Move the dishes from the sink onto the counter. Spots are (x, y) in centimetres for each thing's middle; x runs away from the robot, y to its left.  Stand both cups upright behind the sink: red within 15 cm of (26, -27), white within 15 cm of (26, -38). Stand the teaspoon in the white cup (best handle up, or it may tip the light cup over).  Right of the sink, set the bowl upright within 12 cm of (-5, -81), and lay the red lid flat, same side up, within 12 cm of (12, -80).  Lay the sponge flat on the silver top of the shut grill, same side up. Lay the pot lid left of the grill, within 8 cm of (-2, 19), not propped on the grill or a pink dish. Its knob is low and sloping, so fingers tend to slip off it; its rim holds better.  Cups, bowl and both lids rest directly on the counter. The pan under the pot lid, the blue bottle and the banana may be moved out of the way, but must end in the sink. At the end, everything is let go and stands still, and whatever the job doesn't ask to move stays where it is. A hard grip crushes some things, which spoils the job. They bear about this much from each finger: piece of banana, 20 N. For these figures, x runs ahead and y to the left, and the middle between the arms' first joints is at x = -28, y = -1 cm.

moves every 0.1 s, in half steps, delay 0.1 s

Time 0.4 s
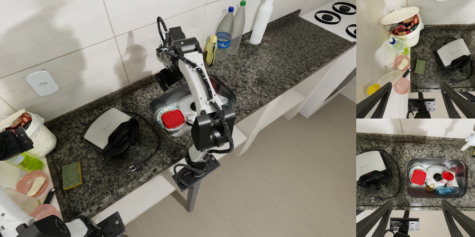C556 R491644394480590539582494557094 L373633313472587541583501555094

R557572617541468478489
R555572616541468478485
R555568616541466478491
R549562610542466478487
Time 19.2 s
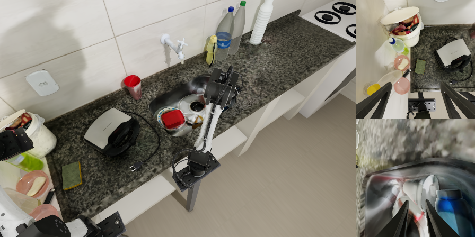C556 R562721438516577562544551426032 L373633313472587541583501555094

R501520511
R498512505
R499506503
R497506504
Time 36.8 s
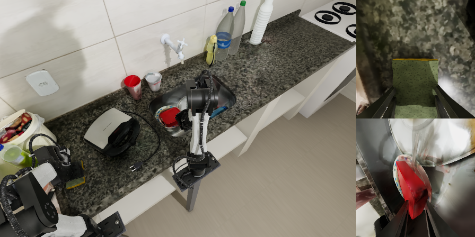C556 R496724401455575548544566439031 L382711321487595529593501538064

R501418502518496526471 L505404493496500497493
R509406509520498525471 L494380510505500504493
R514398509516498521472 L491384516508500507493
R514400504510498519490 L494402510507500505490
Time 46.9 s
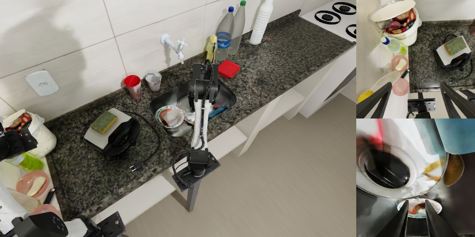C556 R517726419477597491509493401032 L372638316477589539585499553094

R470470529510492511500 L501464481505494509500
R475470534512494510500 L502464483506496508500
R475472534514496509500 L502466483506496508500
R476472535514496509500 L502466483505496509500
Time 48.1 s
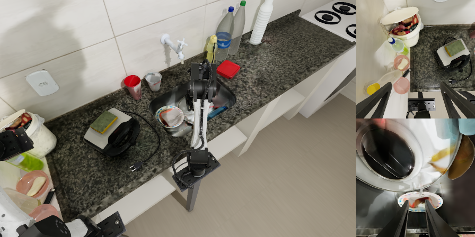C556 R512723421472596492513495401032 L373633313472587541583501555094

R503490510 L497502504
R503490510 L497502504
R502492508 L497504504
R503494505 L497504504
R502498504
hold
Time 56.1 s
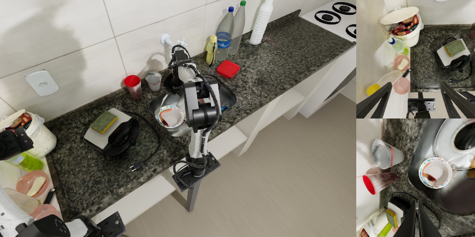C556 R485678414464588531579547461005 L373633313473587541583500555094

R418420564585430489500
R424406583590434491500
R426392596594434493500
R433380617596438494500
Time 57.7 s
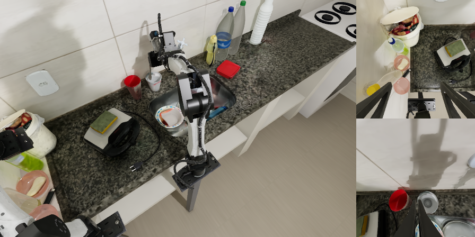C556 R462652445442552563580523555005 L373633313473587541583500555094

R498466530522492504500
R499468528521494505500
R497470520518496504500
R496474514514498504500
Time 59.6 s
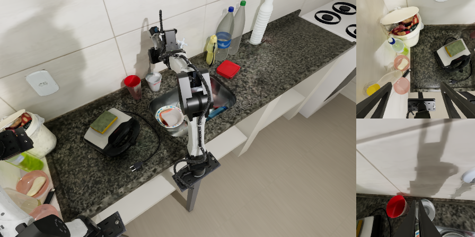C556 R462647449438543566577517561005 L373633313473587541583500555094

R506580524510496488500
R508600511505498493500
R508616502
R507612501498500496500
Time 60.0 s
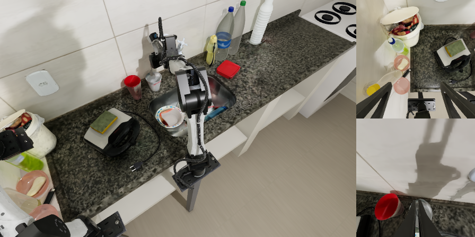C556 R462658451439544566576511564005 L373633313473587541583500555094

R508598502498500496500
R508570502
R507554501501500497500
R509540500
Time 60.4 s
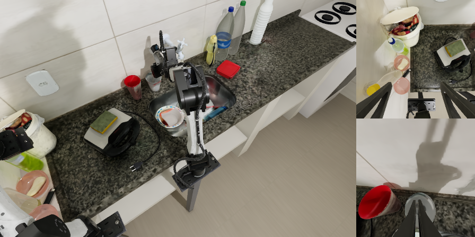C556 R462671451439546564576511564005 L373633313473587541583500555094

R509534500
R510532497
R509532495
R509534495
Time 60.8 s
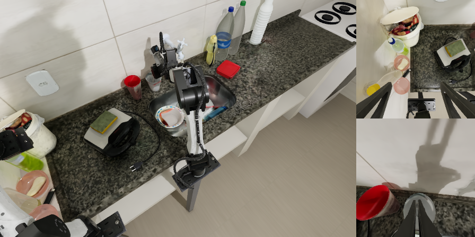C556 R462672451439545565576510564005 L373633313473587541583500555094

R509534495495502498500
R507530496495502498500
R505518497
hold
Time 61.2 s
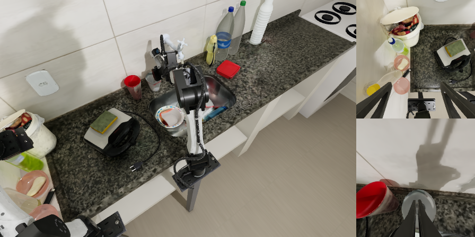C556 R463676451440547564576511564005 L373633313473587541583500555094

hold
hold
hold
hold
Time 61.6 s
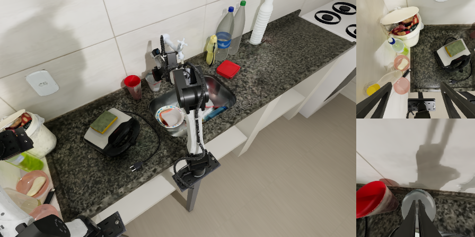C556 R463676451440547565577511563005 L373633313473587541583500555094

hold
R500498500500500500522
R500498500500500500522
R500498500500500500513
hold
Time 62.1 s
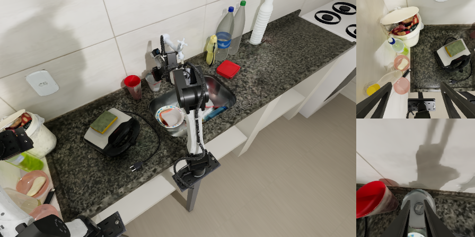C556 R463676451440547565577511563026 L373633313473587541583500555094

hold
hold
hold
hold
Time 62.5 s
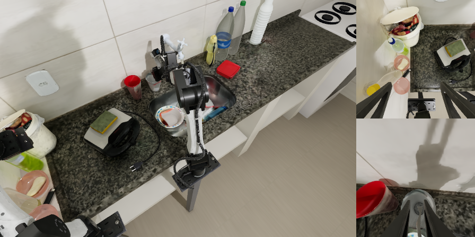C556 R463676451440547565577511563026 L373633313473587541583500555094

R514486484497500499500
R528474467
R542468460499502494500
R546456458502504490500
R545474465502508478500
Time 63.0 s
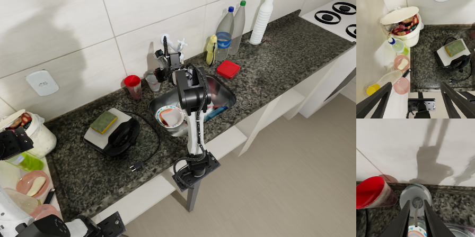C556 R468675448442549566578510561026 L373633313473587541583500555094

R548508466499514469500
R560558459492522450500
R574592452485528438500
R591606450482530423500
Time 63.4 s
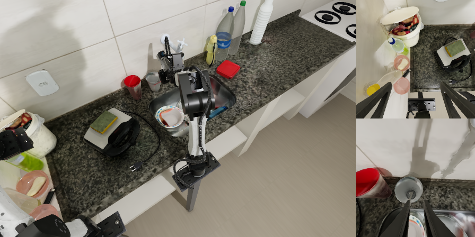C556 R476678444456556570584497555026 L373633313473587541583500555094

R599608448481530417500
R602604448478528412500
R606606448475528409500
R606614448469526408500
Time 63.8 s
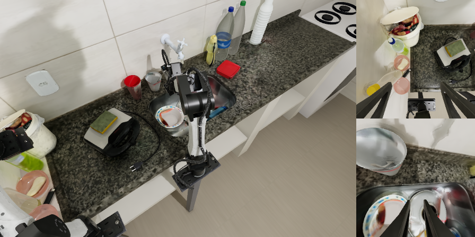C556 R491694438492572569585469543026 L373633313473587541583500555094

R607626441464524406500
R598624437459520411500
R587614438461514417500
R566584449468510435500
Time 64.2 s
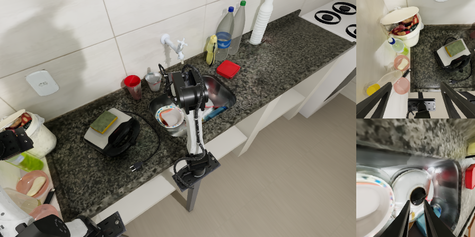C556 R505714432530577555571443541026 L373633313473587541583500555094

R547554461476506450500
R526522477485504467500
R513510486490502476500
R504502491492500484500
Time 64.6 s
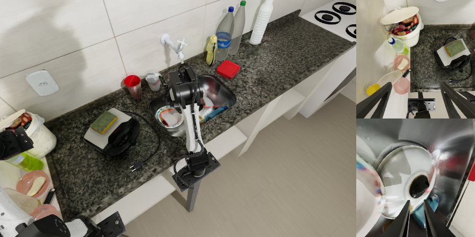C556 R513724427548575546560434545026 L373633313473587541583500555094

R499502494493498488500
R496500493493498490500
R496502493493498490500
R495502491494498492500
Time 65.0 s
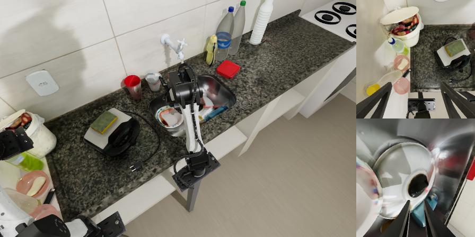C556 R514724427550574545558432545026 L373633313473587541583500555094

R494502492494498492500
R496502493494498492500
R499502494494500494500
R502502495
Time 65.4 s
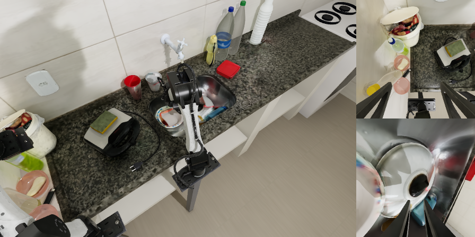C556 R513724426552573545555431547026 L373633313473587541583500555094

R503500496
hold
hold
hold
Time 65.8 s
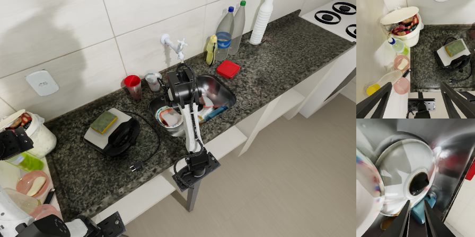C556 R514724426553573543554431548026 L373633313473587541583500555094

hold
R500516509
R501530515504500503500
R506538515
R509534518505498502500
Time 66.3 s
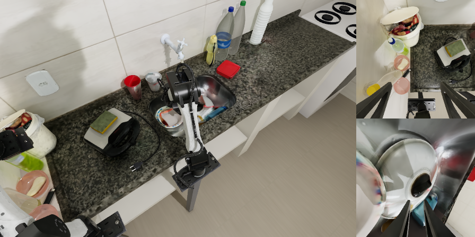C556 R514727426554573542554432549026 L373633313473587541583500555094

R521516527507500501500
R528504535509502500500
R540496542511504499500
R547492543511506499500
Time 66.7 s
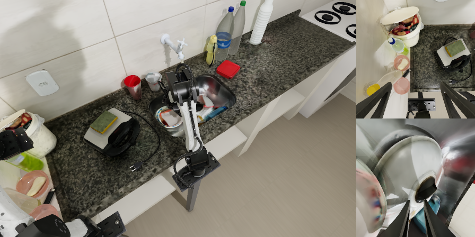C556 R515731427554573542553431550026 L373633313473587541583500555094

R547494538511506499500
R546494537510506497500
R546494537510504497500
R549496537510504497500
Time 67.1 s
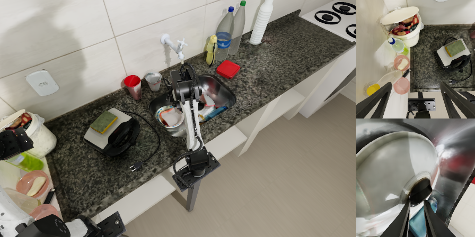C556 R521731432556571543553430547026 L373633313473587541583500555094

R553496535510506497500
R553496535509506495500
R550496530509506495500
R544496529510506497500
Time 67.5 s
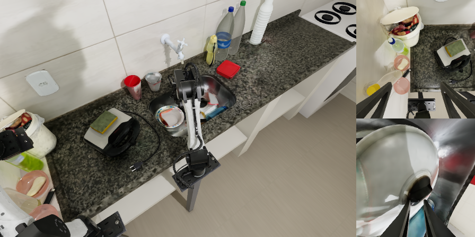C556 R527731437558569543553428545026 L373633313473587541583500555094

R535496522508506498500
R526496520507504501500
R521496514507504501500
R516496509507502501500
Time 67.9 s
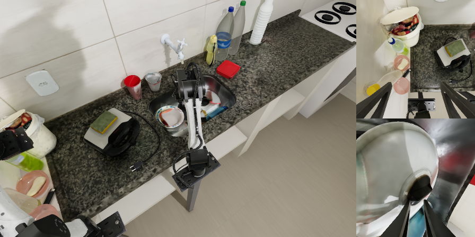C556 R530731439560568543552427543026 L373633313473587541583500555094

R500488496505504504500
R484478483503506510500
R469478471502508526500
R459476465504512541500
R446478458505518565505
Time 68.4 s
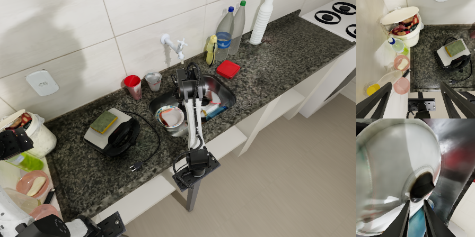C556 R529731436559570540556429543026 L373633313473587541583500555094

R443486451503524582505
R442496438498530594500
R440502430494536600500
R446500427488542601500
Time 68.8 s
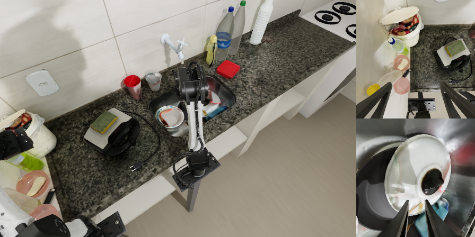C556 R521729431537586536579451536030 L373633313473587541583500555094

R439494428484544603500
R434488431482546602500
R430482428480546603500
R429478429476546601500
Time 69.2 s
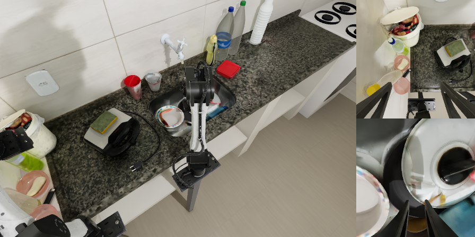C556 R517729422504597525598491518030 L373633313473587541583500555094

R429472429474546600500
R436470434473546594500
R444468437473544586500
R454470447477536571500
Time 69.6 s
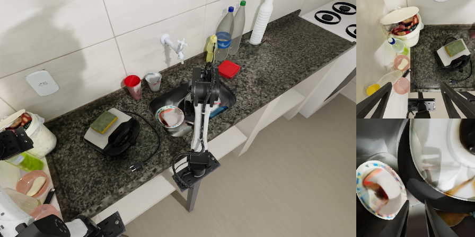C556 R511729414471594516595530494030 L373633313473587541583500555094

R459472456482528559500
R464474467488518545500
R469480471489512535500
R475482475492508527500
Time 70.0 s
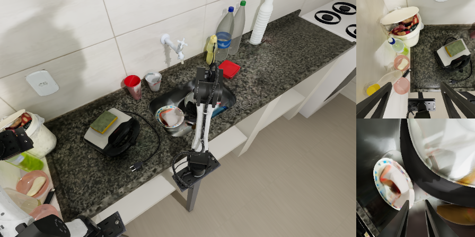C556 R509728411455588514586547480030 L373633313473587541583500555094

R479484477494508523500
R483486480495506521500
R484486479495506521500
R485486481497506520500
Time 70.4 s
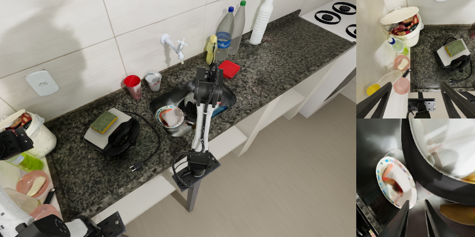C556 R508727410452587514584550478030 L373633313473587541583500555094

R487486484498504517500
R487486493499502512500
R490484503502500508500
R496486505
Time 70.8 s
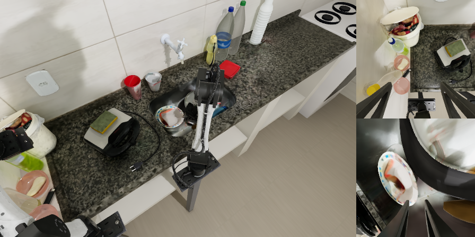C556 R506727407447584513580554474030 L373633313473587541583500555094

R497490504
R500492504
R502498504
hold
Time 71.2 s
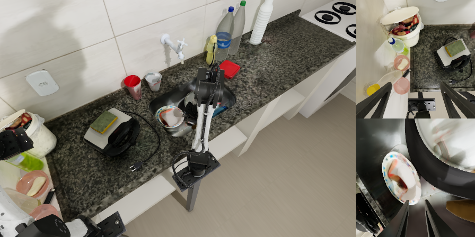C556 R506725408445583513579556475030 L373633313473587541583500555094

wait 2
R499516507502502499500
R496530514
R490538515
R482548514
R479552511
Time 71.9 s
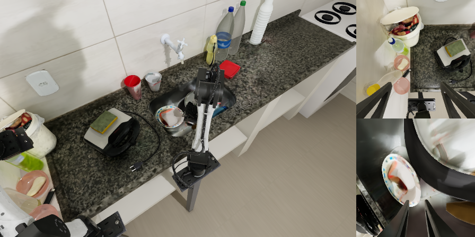C556 R506727409445583515578556474030 L373633313473587541583500555094

R473552510
R472550506
R473550501499496498500
R480542497
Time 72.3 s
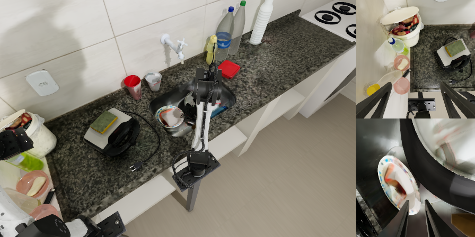C556 R503731410445582515578557473030 L373633313473587541583500555094

R486536496
R492530498
R492528498
R491528496
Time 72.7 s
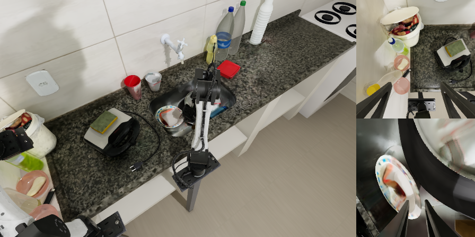C556 R502733410445582514578557474030 L373633313473587541583500555094

R493528495
R493522495499498498470
R496512497501500497470
R502508499500500496486
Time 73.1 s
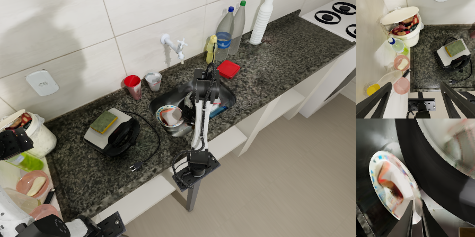C556 R500735410444582514578557474014 L373633313473587541583500555094

R503508494498500496487
R503508494497500495487
R503508494
R503508494
R501484493502498517490
R496462493506496537490
R501444493507496548490
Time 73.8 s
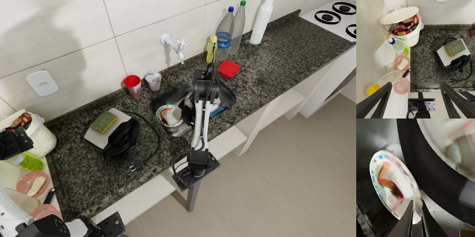C556 R500735410443581515577558475014 L373633313473587541583500555094

R501426497509498556490
R498406501511498555490
R495390507512498553489
R496374509510500545490
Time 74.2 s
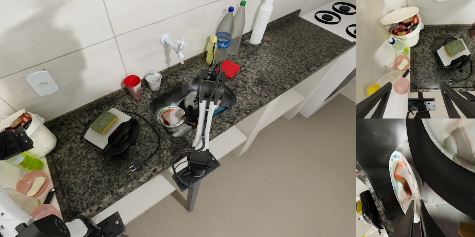C556 R501729408429568516564573476010 L373633313473587541583500555094

R502362508510502536492
R502338521516502530493
R501322536524500524493
R501340536524500519493
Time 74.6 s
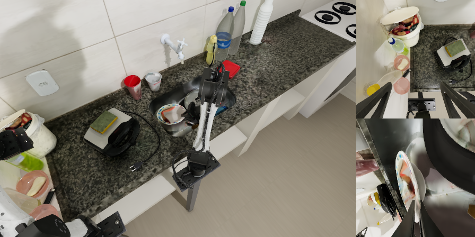C556 R502718407423562516557578474008 L373633313473587541583501555094

R499366528521500518493
R497398515517500518493
R498418513514500518493
R499424516516500517493
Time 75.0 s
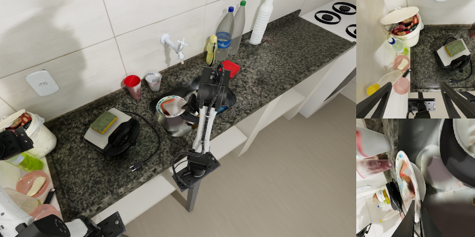C556 R502707409422561518557579477008 L373633313473587541583501555094

R500426521517500516493
R501426522520500517493
R501426524520500517493
R501426524520500517493
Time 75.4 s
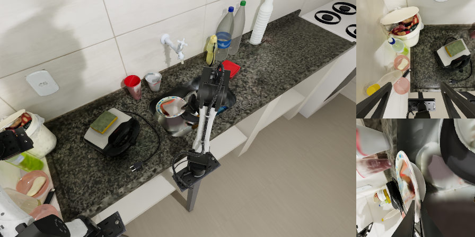C556 R502707409422560516556579476008 L373633313473587541583501555094

R501428524520502517493
R500436521519502515493
R495454512514500513493
R491476505506500511493
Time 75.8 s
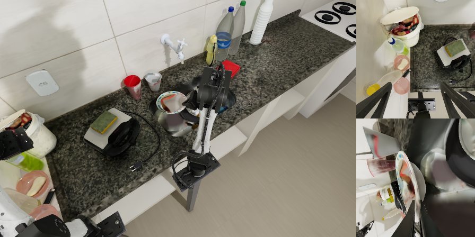C556 R503700411421557521554582482008 L373633313473587541583501555094

R494490501500500509493
R496498500
hold
hold
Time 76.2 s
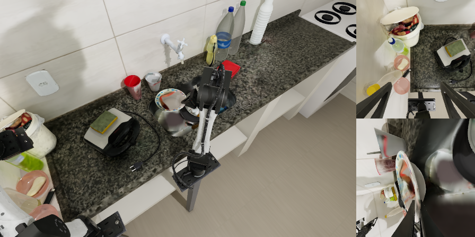C556 R502697412418553522550585483008 L373633313473587541583501555094

R501504502
R501506502
R501504502
R501504502
R501504502
R501504502
R503506501
R531504511496512497493
R560504523495524496493
R603500536495538496493
